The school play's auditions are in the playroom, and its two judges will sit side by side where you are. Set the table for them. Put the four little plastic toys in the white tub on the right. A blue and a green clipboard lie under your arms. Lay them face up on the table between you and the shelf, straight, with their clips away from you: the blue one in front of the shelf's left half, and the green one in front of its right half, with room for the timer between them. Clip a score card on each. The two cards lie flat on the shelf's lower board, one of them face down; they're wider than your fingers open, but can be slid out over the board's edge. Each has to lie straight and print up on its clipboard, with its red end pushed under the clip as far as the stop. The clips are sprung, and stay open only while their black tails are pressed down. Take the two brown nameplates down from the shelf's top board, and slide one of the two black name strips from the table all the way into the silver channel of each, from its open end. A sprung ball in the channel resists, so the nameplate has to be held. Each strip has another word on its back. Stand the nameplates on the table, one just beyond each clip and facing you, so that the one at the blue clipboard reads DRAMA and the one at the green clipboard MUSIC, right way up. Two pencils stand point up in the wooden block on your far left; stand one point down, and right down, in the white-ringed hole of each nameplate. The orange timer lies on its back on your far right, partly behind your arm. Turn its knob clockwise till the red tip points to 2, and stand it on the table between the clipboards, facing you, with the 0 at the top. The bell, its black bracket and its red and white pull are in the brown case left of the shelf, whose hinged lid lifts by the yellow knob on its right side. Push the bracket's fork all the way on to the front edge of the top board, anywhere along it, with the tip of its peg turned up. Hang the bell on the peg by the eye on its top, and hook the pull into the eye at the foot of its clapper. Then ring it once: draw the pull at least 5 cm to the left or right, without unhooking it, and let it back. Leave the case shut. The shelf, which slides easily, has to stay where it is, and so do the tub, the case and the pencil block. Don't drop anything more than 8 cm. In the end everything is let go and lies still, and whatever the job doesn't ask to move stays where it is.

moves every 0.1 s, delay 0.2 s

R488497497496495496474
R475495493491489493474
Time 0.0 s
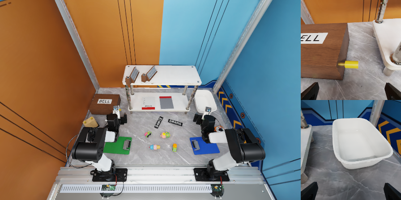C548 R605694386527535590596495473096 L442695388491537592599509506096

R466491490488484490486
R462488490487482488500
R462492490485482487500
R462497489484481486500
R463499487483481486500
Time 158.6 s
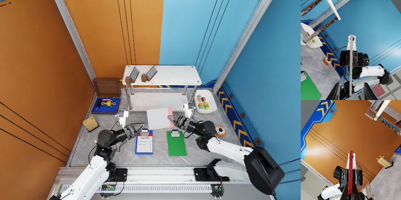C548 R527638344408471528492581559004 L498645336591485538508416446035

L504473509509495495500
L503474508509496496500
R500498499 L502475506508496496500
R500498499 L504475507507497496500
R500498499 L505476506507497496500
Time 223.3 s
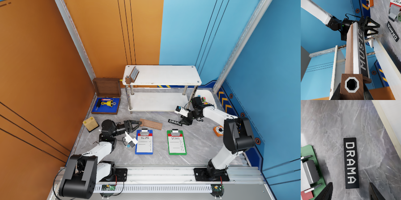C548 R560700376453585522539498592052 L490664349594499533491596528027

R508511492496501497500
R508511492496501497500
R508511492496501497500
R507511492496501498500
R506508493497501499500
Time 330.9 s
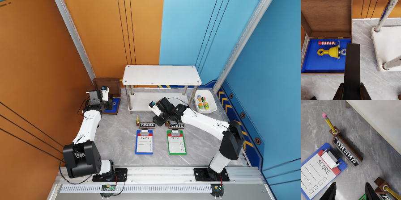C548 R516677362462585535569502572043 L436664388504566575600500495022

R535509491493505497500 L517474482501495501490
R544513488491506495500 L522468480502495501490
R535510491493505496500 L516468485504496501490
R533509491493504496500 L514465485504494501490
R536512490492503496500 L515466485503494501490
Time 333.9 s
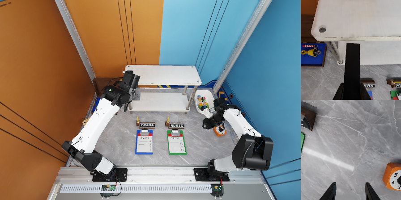C548 R601689358492598516592502539043 L477628378502567574600499498022

R532509498491502498500 L496495501502498501490
R530509498491501498500 L497495501
R532510499491501498500 L499497501
R537510499491503498500
R531510497491503498500
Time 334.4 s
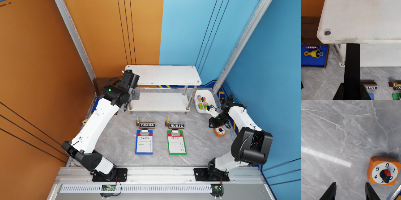C548 R614691360496599512594500534043 L476626378500565576600500500022

R525509496491502499500
R521508497492501499500
R520508497492501500500
R518509496492501500500
R514508495492501501500
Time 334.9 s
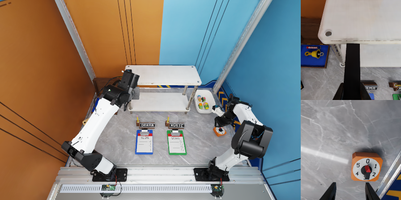C548 R625693361500600509595497530043 L475626378500565576600501500022

R511508495492501501500
R509507494493501501500
R509507494493501501500
R509507494493501502500
R509508495493501502500
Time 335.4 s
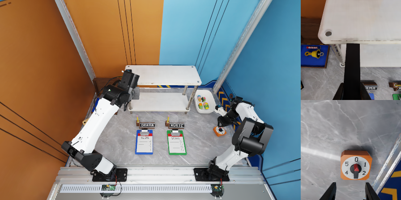C548 R631694362502600507596496529043 L475626378500565576600501500022

R506508495493501502500
R502507494493501502500
R500506494493500502500
R499506494494500502500
R499507493494500503500
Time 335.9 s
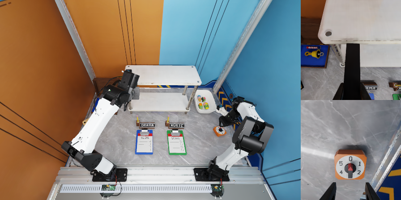C548 R634694362503600506596496528043 L475626378500565576600501500022

R498507493494500503500
R499506494494501502500
R499503496496501501500
R500500497
hold
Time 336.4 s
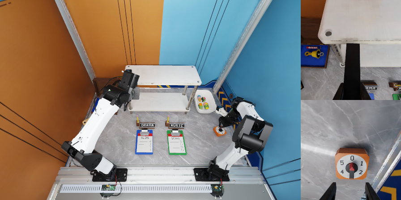C548 R633696361501600501596499528043 L475626378500565576600501500022

hold
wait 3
L500500502
L500500505
L500500507500499500490
L500498508
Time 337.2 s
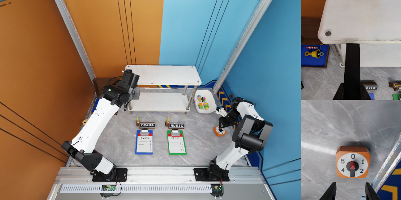C548 R633695360501600500596499528043 L476626379499565576600501500022

L500495508502498499490
L499492508502498499490
L498491508503498499490
L498491509502497499490
L497495506502498499490
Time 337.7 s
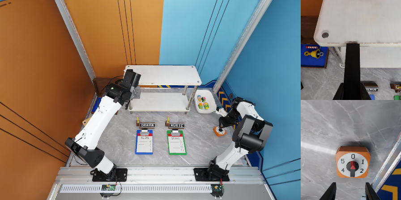C548 R633695360501600500596499528043 L476628382498566575600501501022

L497498504
L496501501
L497503500
L497504499
L497502498
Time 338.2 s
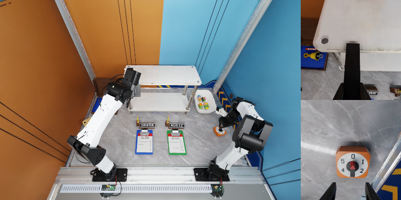C548 R633695360501600500596499528043 L476628384498566575600501502022

L496501499
L495500500
L495500503
L496500505
L498500504
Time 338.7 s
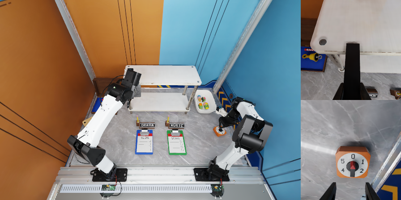C548 R633695360501600500596499528043 L476629386497565576600500503022

L499499506
L500499507
L500499507
L500499507
L500499506
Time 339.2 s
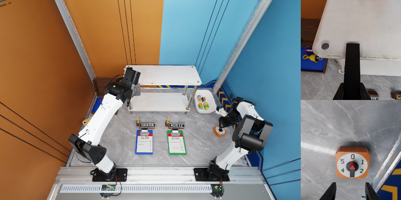C548 R633695361501600500596499528043 L475629388497564577600500505022

L500499506
L500499507
L500499507
L500498506
L500499505
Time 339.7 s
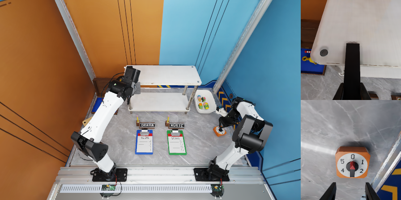C548 R633695361501600500596499528043 L475629391497564577600500505022

L500498504
L500498504
L500499504
L500499505
L500499506
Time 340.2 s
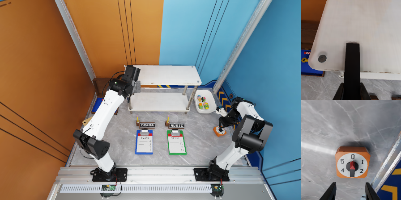C548 R633695361501600500596499528043 L475629393497565576600500504022

L500499506
L500500500500500500490
hold
hold
hold
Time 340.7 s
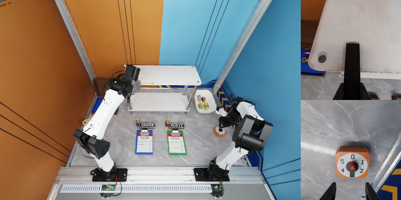C548 R633695361501600500596499528043 L475629393497565576600500504022

R501508500500501500487 L500500500500500500526
R502515499500502500487 L500500500500500500526
R502522498500502501492 L500500500500500500522
R500528495
R499529496 L499500492
R498530498 L499499485
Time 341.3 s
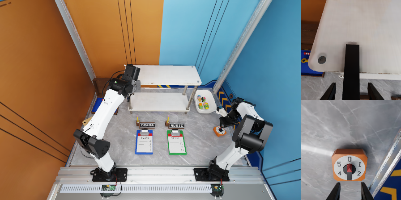C548 R635698361502600502597498526030 L476628394497565576600500504047

R497525498 L499497470
R497520497497501502500 L497492457
R496514496497501502500 L496487460
R496512496497501502500 L491485458
R495512494497500502500 L488492457499497500500
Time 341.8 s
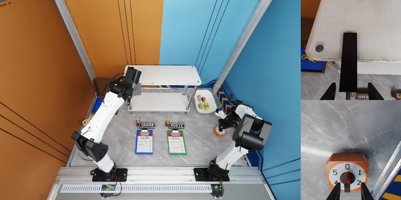C548 R635703362503600503597497526030 L477628386499565576600500502047

R495512494497500502500 L489499457497497501500
R495511494497500502500 L483503455496495499500
R497507497 L476505455496493498500
R498503499 L472508456495492498500
L467511461495490496500
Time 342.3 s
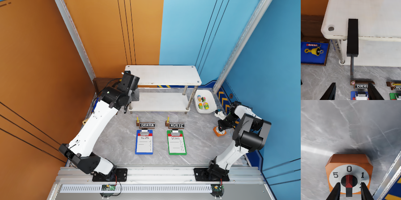C548 R635705360501600501597499525030 L473626372498565576600497505047

L462516467494489495500
L466517475493490495500
L466520485493490494500
L468524493493491492500
L467528497492490491500
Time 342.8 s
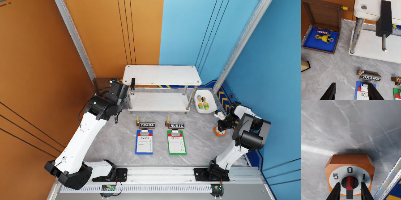C548 R635706360501600501597499525030 L461629362493568572598491518047

L470526504494491489500
L475523510496492488500
L476523514496492488500
L487515510498496491500
L489517515497497491500
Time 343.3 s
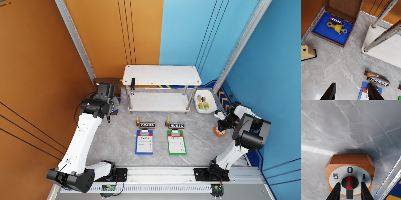C548 R635706360501600501597499525030 L446640364487576564592484537047

L487522518497495491500
L480527522495492490500
L485523517496494492500
L487521518497494491500
L487521520498493490500
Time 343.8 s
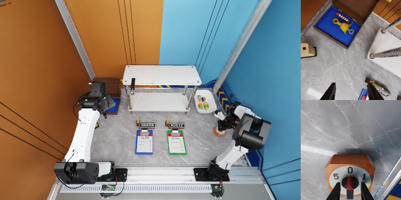C548 R634706360501600501597499525030 L436648371487580559585478548047

L481525524497490489500
L487522519497492491500
L489522519497492491500
L488520521498490490500
L483523525497488489500
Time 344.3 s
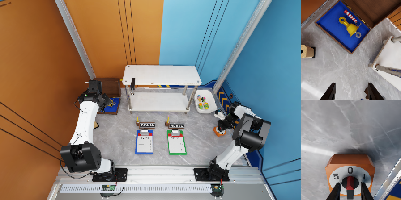C548 R634706360501600501597499525030 L429657379488583554576473559047

L480525529497486488500
L482522531498486488500
L484518530500486488500
L485518530500485488500
L485520530499485487500
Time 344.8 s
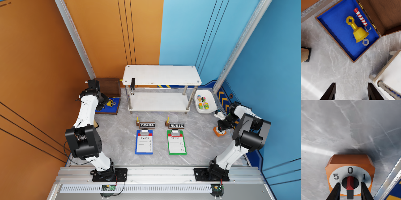C548 R634706360501600501597499525030 L421669388490588546562469572047

L486519528499485488500
L486522527499485487500
L487523527498484487500
L489521525498485488500
L489522525498484488500
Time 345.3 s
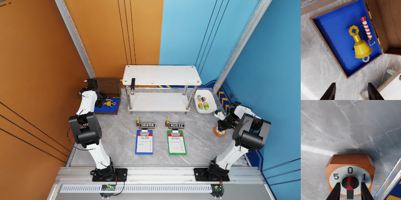C548 R634706360501600501597499525030 L413680401493590542541464584047

L491523521497485487500
L492521519497485488500
L495516511497489490500
L498514507497491491500
L500512505497492492500
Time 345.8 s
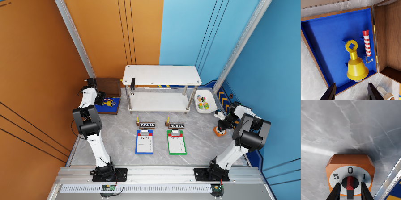C548 R634706360501600501597499525030 L408688411495591541523461589047

L499511506497492492500
L499513504496493492500
L500513502495494493500
L501512500495495493500
L501511499495495494500
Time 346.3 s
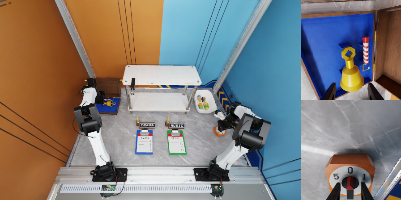C548 R634706360501600501597499525030 L406692415497591541512460591047

L501511499496496494500
L501511499496496494500
L502509497496497495500
L502506496496498495500
L503505495496499496500
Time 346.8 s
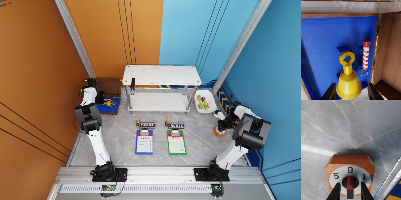C548 R634706360501600501597499525030 L405695417498592540506460592047

L503504495496499496500
L503506494496499497500
L504507493496499497500
L503506494496500497500
L502505495497500498500
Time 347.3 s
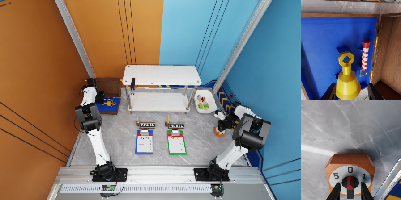C548 R634706360501600501597499525030 L405695417499592539504461592047

L501503497
hold
hold
hold
hold
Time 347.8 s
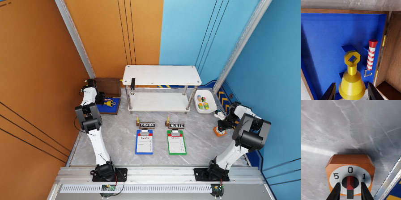C548 R634706360501600501597499525030 L406696416501593536503464593047

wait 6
R500500500500500500480 L500499501500500500495
R500500500500500500480 L500499501501500500495
R500500500500500500490
hold
hold
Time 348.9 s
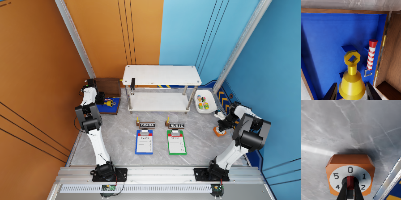C548 R634706360501600501597499525011 L406696416501593536503464593043

hold
R500500500500514500500 L501506503
R500500500500528501500 L501514506
R500500500500537501500 L502520507
R501500500500538501500 L503525507
R500500501500534501500 L504529505
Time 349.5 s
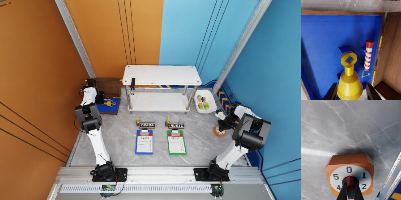C548 R634706360501600501599499512011 L405696418501592538503462592043

R500500501500525501500 L503526503497500499500
R500500501500521500500 L504523502497500499500
R500500501500519500500 L504520502
R500500501500520500500 L504520503
R501500501500520500500 L505521503
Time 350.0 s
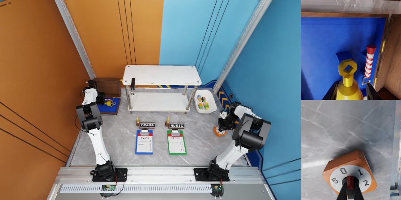C548 R634706360501600500597500476011 L405701420500592539502461592043

R501500501500520500500 L506522503
R501500501500516500500 L506519503
R501500501500525500500 L505515502
R501500501500534500500 L505512501
R501500501500543501500 L504511500
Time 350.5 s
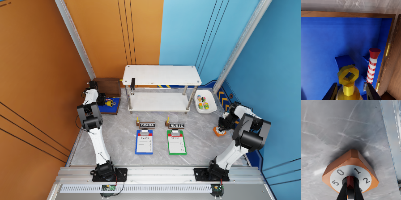C548 R634706360500600500589500455011 L405704421501592538502462592043

R501500501500547501500 L505511500
R501500501501550500500 L505511499
R501500502501551500500 L504511499
R501500502501551500500 L503508499
R502500502501551500500 L501505499
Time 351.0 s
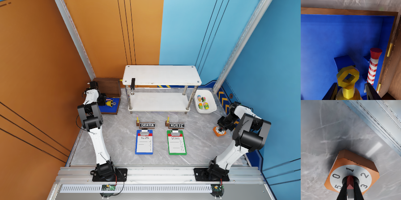C548 R634706360500600500554500416011 L406706421501593538503462593043

R502500502500552500500 L500502499
R502500502500552500500
R503500501500552500500
R503500501500552499500
R503500501500538499500
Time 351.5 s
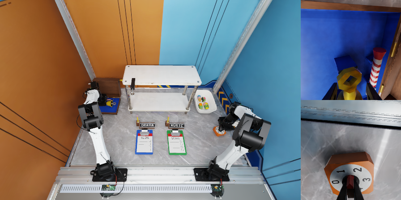C548 R633706360499600501497501400011 L406707421501593537503463593043

R503500501500524499500
R503500501500513498500
R503500501500507498500
R503500501500504498500
R504500501
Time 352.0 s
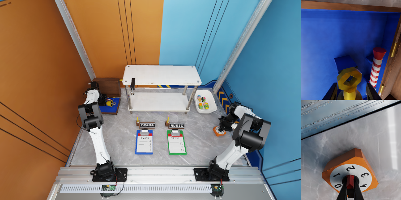C548 R633706360498600501466500406011 L406707421501593537503463593043

R504500501
R504500501
R503500501
R503500501
R503500501
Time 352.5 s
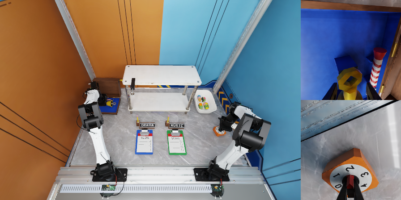C548 R633706360499600501463500407011 L406707421501593537503463593043

R503500501
hold
hold
hold
hold
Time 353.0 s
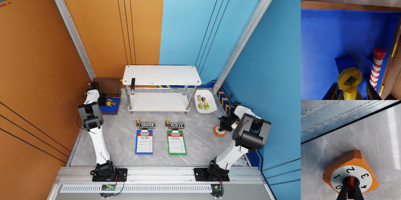C548 R634706360500600501463501407011 L406707421501593537503463593043

R500500500500499500489 L500500499500500500460
R500500500500499500489 L500500499500500500460
R500500500500499500492 L500500499500500500479
R500500500500499500492 L499500500500499500482
R500500500500499500492 L499500500500499500482
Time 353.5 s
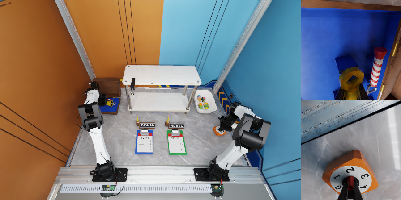C548 R634706360500600501463501407009 L406707421502593537503463593019

L499500500500499500482
R499493500 L499486497
R499486499 L499473495
R494485492 L500460493
R490485486 L499446493
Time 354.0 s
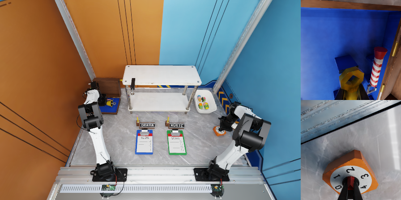C548 R634706360500600501464501407009 L406707421502593537503463593019

R485489479 L505440490505503503490
R480496474 L511438486509506506490
R482504478497501502492 L520442478512510509490
R487507485498501502492 L527443478516514512490
R492507491 L524448489519514513490
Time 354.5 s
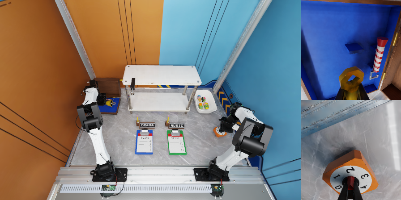C548 R630702355501600502465503406009 L410699412504595531505469595019

R495508495 L522449494521515514490
R497507498 L519452495522515514490
R497507499 L516456494520513513490
R497505499 L518451493521514514490
R497503499 L519447493523515515490
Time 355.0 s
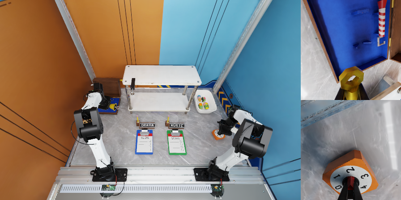C548 R629705352500600501465501406009 L422692402502592540523461589019

R497501499 L517450493521514514490
R497501498 L518448492521514513490
R496501498 L518447492522514514490
R497500499 L517453492520513513490
R497500498 L519450490520514513490
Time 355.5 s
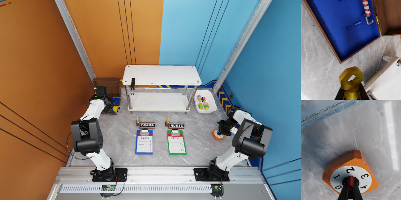C548 R629706353501600502464502407009 L431684394501586552542453578019

R497501498 L519447490521515513490
R497501499 L516451491520513512490
R498500499 L517449489520514513490
R498500499 L518448488521514513490
L516452489519513512490
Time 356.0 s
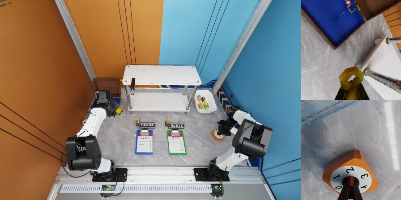C548 R629706352501600502464502407009 L441674385502578563562449560019

L517449488520513512490
L518447487521514513490
L515454488519512511490
L517451487519513512490
L517450486519514512490
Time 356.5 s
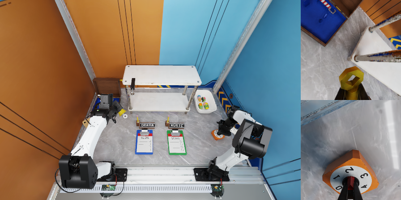C548 R628706352500600502464501407009 L449665378506570571575450542019

L515456488517512511490
L516453486518513511490
L518452484519514512490
L514457488517512510490
L516453487519513511490
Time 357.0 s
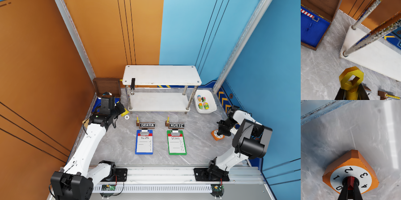C548 R628706352500600501464501407009 L457655373512561578586455522019

L517449488520514512490
L523445487522517513490
L525439488525519513490
L524437492527518513490
L523438495527517511490
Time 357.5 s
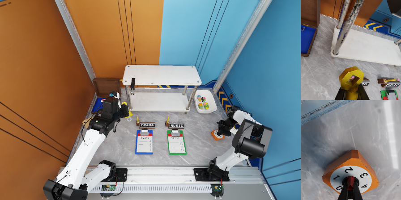C548 R628706352500600501464501407009 L466649367522555580594466498019

L516444498524513508490
L512447505523510505490
L511449510522509503490
L512451510521508502490
L510454512519507500490
